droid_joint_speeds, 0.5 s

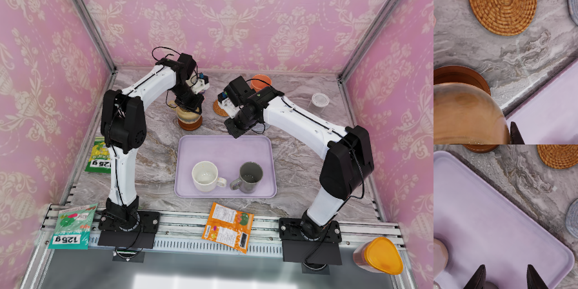R joints 42 99 85 -54 1 0, 302 -41 158, 27 22 -94, 65 -76 1, 38. L joints -19 123 106 -63 19 9, 413 102 107, 5 -35 -93, -51 -81 28, 9. Camera -151 -1 841, 49 3 -87, 5 -100 0

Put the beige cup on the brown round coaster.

[0.30, -0.01, -0.06, -0.05, 0.01, 0.03, 0.58, 0.01, 0.04, -0.05, 0.08, 0.00, 0.01, 1.00]
